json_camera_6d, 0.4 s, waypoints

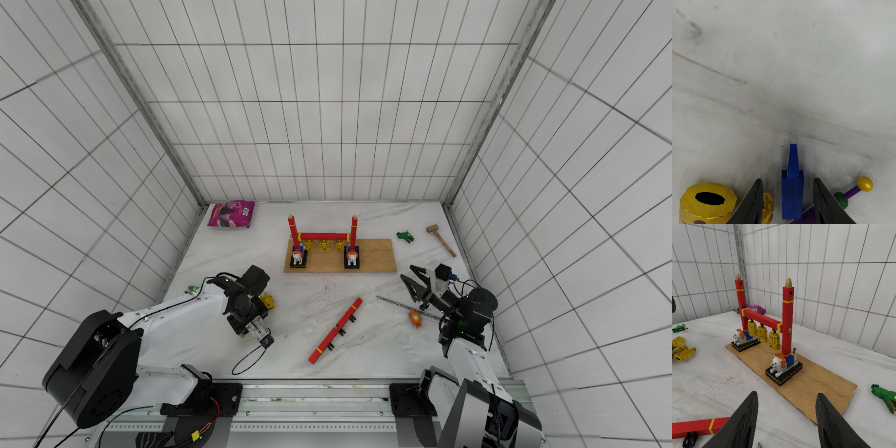R 209 140 671, -67 -54 51, 74 -52 42, 42. L -257 315 753, 1 63 78, -72 55 -43, 38. Camera 794, -1 -64 -77
{"right": {"position": [0.209, 0.140, 0.671], "rotation": [-0.033, -0.661, -0.750, 0.743, -0.518, 0.424], "gripper": 0.042}, "left": {"position": [-0.257, 0.315, 0.753], "rotation": [0.697, 0.555, -0.453, -0.717, 0.547, -0.432], "gripper": 0.038}}

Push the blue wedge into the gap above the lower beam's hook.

{"right": {"position": [0.209, 0.140, 0.671], "rotation": [-0.033, -0.661, -0.750, 0.742, -0.519, 0.424], "gripper": 0.042}, "left": {"position": [-0.257, 0.318, 0.756], "rotation": [0.696, 0.551, -0.460, -0.718, 0.544, -0.434], "gripper": 0.039}}
